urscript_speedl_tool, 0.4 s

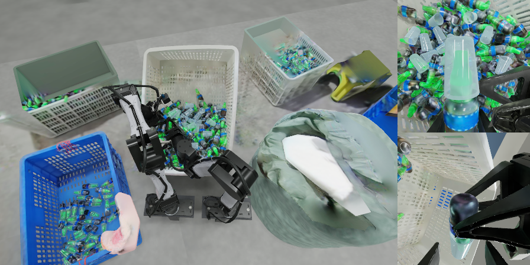R -108 778 500, -37 -6 93, -35 -92 -20, 44. L -143 783 519, 61 77 21, 43 -10 -90, 31. Camera 1304, 2 87 50, 100 -2 0

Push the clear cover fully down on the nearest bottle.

speedl(in_tool([-0.048, -0.072, -0.013, 0.22, 0.41, 0.00]), a=5) # right
rq_move(129) # right
speedl(in_tool([0.001, 0.002, 0.000, 0.01, 0.00, 0.01]), a=5) # left
rq_move(173) # left
